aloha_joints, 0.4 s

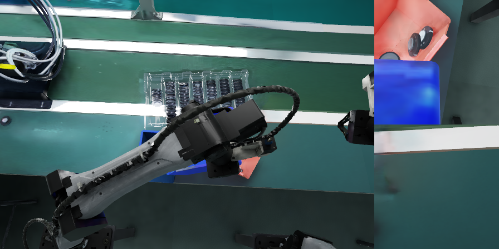R joints -13 78 97 -84 -5 -10, 276 -361 294, 43 -1 -90, -3 -100 -1, 38. L joints -61 120 129 -82 8 19, 203 -97 212, 3 -31 -95, -99 -16 2, 2. Camera 55 -9 803, 38 2 -93, 5 -100 0
[-1.057, 2.094, 2.248, -1.435, 0.131, 0.329, 0.03, -0.233, 1.369, 1.700, -1.471, -0.092, -0.182, 0.41]

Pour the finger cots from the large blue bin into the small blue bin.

[-1.057, 2.091, 2.244, -1.429, 0.144, 0.335, 0.00, -0.233, 1.369, 1.700, -1.471, -0.092, -0.182, 0.42]
